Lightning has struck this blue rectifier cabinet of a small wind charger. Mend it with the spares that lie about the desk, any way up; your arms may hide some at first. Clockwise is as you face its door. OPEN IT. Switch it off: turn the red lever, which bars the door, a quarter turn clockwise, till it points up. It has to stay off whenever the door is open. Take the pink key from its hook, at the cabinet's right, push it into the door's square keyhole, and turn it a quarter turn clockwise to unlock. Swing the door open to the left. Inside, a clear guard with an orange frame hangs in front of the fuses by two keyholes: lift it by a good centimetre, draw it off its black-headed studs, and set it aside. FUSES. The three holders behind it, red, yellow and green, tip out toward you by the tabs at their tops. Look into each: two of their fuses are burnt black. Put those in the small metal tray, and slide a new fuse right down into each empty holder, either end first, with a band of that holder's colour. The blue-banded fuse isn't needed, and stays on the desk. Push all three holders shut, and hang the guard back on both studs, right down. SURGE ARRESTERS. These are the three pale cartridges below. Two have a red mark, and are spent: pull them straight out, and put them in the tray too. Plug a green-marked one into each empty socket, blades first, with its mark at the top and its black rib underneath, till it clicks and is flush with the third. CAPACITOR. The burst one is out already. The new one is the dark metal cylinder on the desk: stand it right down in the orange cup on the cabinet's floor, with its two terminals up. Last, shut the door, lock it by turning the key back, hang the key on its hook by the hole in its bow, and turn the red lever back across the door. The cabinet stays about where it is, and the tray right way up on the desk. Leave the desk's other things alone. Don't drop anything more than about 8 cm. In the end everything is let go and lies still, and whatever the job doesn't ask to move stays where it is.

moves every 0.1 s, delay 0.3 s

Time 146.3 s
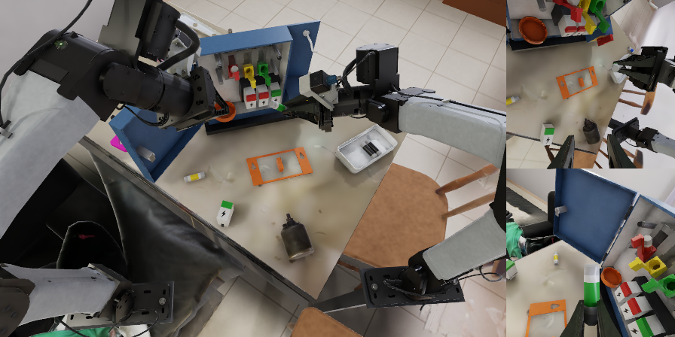C562 R513625353403525504497471596013 L486605334555576535582443495033

R483497486497491504490
R483501491498492503490
R481501491499492503490
R482497493500493504490
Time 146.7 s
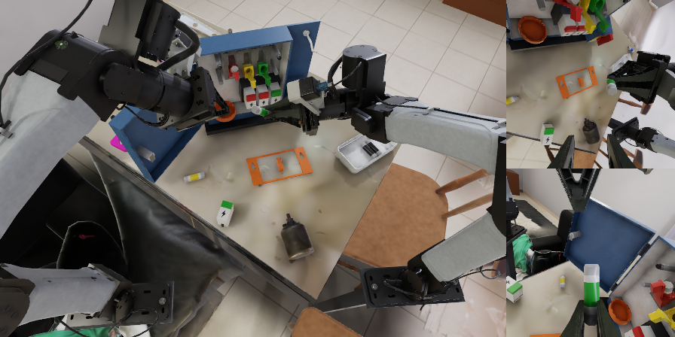C562 R504619346401515494489466593013 L486605334555576534582443495033

R485493495501494504490
R487493496501495503490
R488492498501495503490
R487490499502495504490
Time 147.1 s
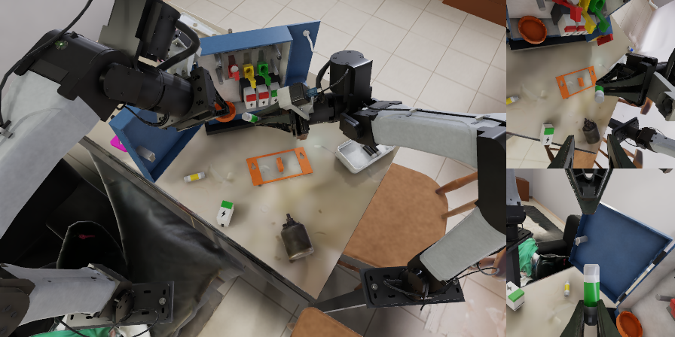C562 R499622344402513487484466593013 L486605334555576534582443495033

R487489499503495504490
R488488499503496504490
R491487500503497503490
R493488502502498502490
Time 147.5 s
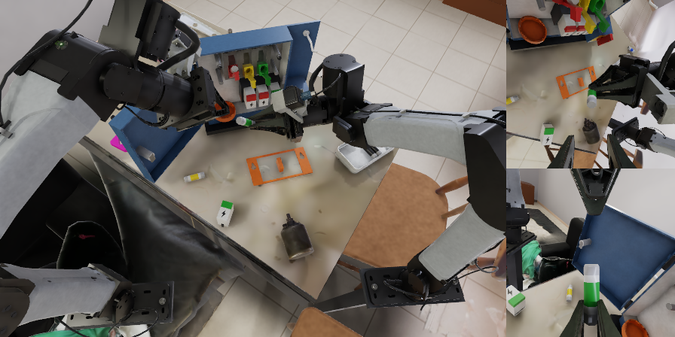C562 R496623343402511484481467592013 L486605334555576535582443495033

R494488503502498502490
R495489503502498502490
R495490502502498502490
R495490502502498502490
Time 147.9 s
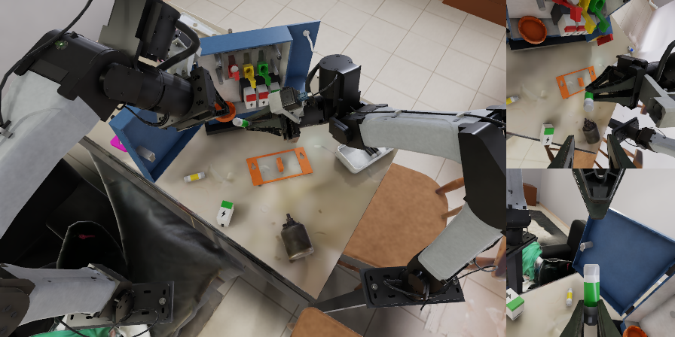C562 R495622342402510482480466592013 L486605334555576535582443495033

R496492501
R498495500
hold
hold
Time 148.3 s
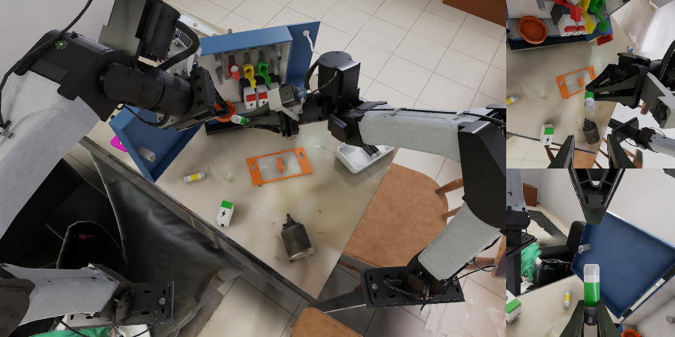C562 R494621342402509482480464591013 L486605334555576535582443495033

hold
L504507504
L509514508
L511520509
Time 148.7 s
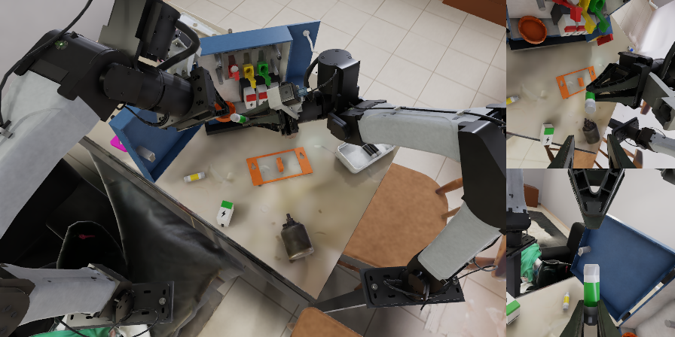C562 R493620342402509481479464591013 L486605334555576535582443495033

L512522509
L510522508497499502500
L508521507497498503500
L507518506497498503500
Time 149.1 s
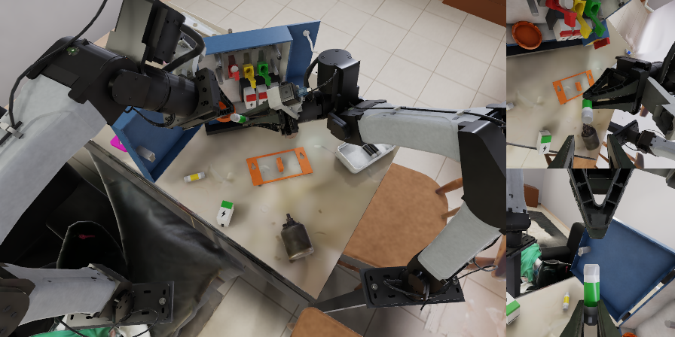C562 R493620342402509481479464591013 L488607336557574536581442493033

L506516507497498503500
L504516506497498503500
L504516506498498502500
L505516506498498502500
